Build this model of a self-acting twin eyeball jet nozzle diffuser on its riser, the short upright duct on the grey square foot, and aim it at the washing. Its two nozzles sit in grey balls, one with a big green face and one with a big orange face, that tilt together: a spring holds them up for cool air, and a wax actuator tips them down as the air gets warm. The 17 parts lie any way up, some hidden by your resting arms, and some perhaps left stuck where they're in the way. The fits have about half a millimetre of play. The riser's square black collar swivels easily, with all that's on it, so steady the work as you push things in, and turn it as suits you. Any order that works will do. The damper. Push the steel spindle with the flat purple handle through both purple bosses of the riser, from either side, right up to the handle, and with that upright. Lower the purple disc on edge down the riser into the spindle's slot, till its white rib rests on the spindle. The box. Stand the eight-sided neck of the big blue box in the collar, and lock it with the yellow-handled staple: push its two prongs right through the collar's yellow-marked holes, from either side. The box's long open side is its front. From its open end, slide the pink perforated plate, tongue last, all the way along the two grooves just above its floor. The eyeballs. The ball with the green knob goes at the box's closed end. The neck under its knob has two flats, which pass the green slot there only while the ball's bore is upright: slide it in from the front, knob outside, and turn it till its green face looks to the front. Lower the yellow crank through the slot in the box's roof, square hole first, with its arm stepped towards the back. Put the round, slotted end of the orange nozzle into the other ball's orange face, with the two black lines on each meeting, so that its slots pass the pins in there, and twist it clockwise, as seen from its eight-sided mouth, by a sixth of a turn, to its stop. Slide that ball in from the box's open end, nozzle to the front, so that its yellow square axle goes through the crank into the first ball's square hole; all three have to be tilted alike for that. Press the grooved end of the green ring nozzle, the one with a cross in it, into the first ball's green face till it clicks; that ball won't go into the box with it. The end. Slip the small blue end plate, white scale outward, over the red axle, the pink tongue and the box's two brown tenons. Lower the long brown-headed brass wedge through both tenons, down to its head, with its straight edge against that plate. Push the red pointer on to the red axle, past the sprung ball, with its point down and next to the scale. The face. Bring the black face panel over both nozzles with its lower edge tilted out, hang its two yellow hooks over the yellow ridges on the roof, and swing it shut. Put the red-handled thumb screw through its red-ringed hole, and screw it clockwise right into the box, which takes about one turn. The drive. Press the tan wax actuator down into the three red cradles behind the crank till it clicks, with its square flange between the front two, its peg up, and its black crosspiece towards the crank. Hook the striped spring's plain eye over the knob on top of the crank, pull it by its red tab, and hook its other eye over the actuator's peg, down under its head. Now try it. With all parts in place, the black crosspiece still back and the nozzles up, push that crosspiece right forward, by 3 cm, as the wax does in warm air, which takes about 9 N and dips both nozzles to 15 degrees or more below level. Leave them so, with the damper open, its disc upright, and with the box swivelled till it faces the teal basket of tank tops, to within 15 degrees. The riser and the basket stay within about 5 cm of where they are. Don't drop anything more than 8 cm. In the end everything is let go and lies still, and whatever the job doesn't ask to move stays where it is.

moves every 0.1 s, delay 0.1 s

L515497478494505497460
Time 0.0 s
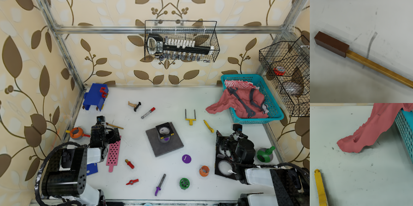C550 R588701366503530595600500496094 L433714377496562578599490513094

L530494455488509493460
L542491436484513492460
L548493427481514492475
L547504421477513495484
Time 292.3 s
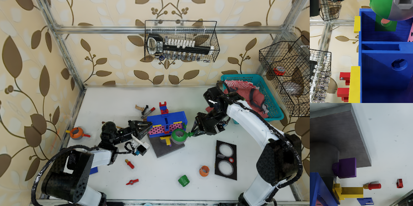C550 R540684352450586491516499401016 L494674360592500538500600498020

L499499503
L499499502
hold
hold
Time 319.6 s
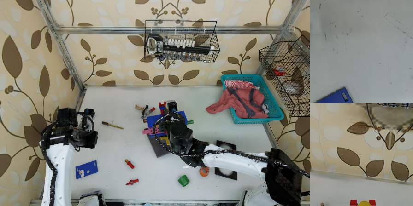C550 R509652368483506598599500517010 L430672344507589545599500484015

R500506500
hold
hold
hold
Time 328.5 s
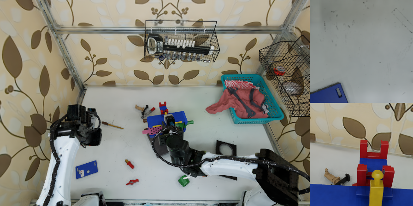C550 R511666359480517597598496521020 L431680347498594533600501504030

R585477478482509478500 L481519519497452515500
R590496481476509475500 L480519520502452518500
R591510480471508474500 L479519520505453521500
R591520476466505478500 L478518521510454523500
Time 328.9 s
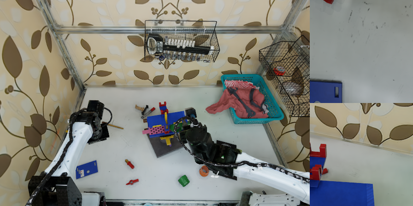C550 R533655355490530595598486514020 L430688352477595522591513539030

R590522472463504482500 L478518521514456525500
R588520469462503490500 L479517522519459527500
R585517465462503496500 L479516521523462528500
R579523463463501503500 L479516521528465529500
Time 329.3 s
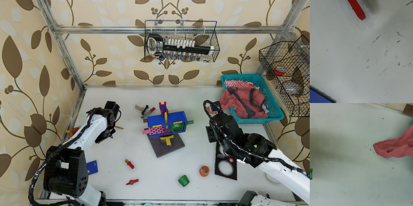C550 R562657352506559581597477510020 L427697358451586515565525571030

R572529462465499509500 L479516519530469530500
R556536464470496513500 L480515516531475528500
R539537468476493515500 L482512514531480527500
R517528477485490514500 L485505510525486522500
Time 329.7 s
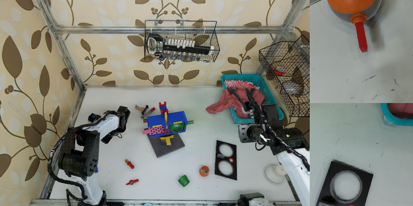C550 R592665344510582557599487501020 L423706365429569517537515592030

R504524483489489511500 L488500508520490519500
R494515489493490508500 L491495503512495514500
R493508492496492505500 L492495499506497512500
R493504493498495503500 L494495496501499510500
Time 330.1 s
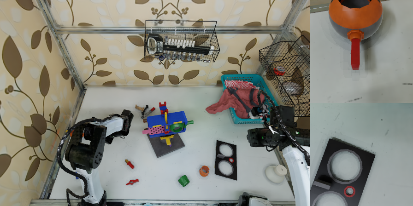C550 R597671341500588548600497506020 L421708368420557521525499597030

R495503493498497502500 L494496494499500509500
R496503493498498502500 L495498494497501509500
R497503493 L495498493496501509500
R497503494 L496498494496501508500
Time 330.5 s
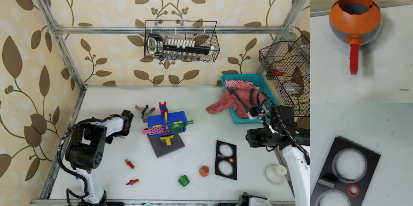C550 R596671340497588547600498510020 L421707369419554522524497597030

R498502495 L496499494496500506500
R500500497 L497499495497500504500
R500499498 L498499497
hold
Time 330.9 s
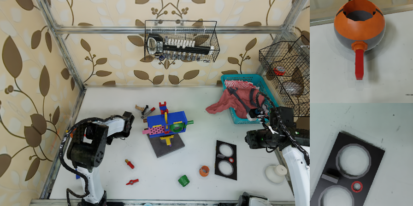C550 R595672339495589546599500511020 L420706367416549521524501597030

hold
hold
hold
hold
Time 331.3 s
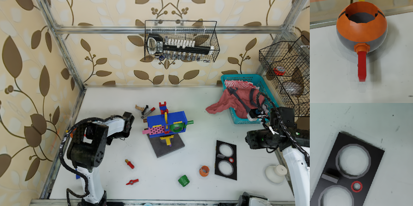C550 R595672339495589546599500511020 L420706367415549520524502597030

L493506502
L485511504
L478515507
L474515510502500500500
L475514514503500500500
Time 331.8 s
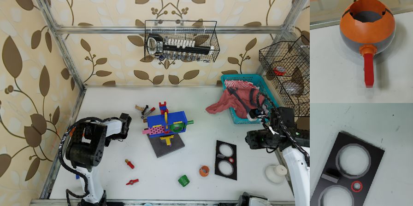C550 R595672339495589546599500511020 L415710366415549519524504597030

L477514515504501500500
L479512516504501500500
L480510515504502500500
L483507515504502500500
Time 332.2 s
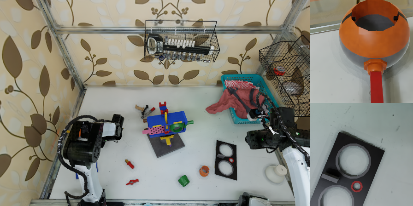C550 R595672339495589546599500511020 L408715367415549518523505597030

L485506514504502500500
L487505513504501500500
L488504512503501499500
L491503510503501499500
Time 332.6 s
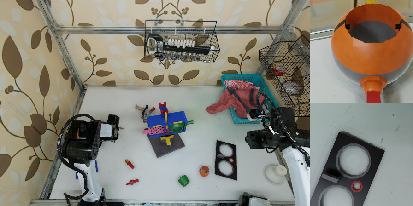C550 R595672339495589546599500511020 L403717369414548518523504597030

L493502509503501499500
L496502508503501498500
L498501506503501498500
L498501505503501498500
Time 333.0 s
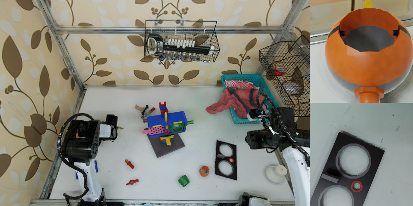C550 R595672339495589546599500511020 L402718370414548519524504597030

L498501505503501498500
L498500505503501498500
L499500506502500498500
L500500504
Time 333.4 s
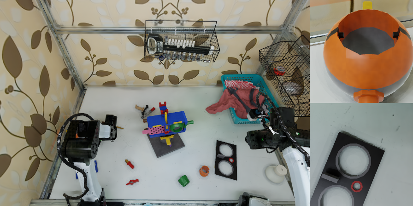C550 R595672339495589546599500511020 L401718371414547520524503597030

L501500503
L501499503
L500499503
L500498503
